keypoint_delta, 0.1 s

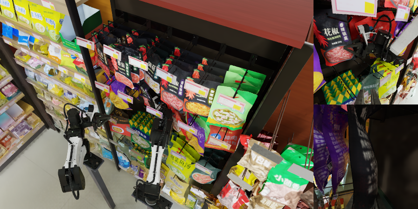R -38 1088 917, -60 -13 79, 80 -11 59, 20. L -274 1030 750, 96 1 29, 29 -10 -95, 9. Camera 2273, 0 77 63, 100 0 0

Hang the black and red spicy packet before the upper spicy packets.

R487501479499496494469496477 L500500500501499496499500504
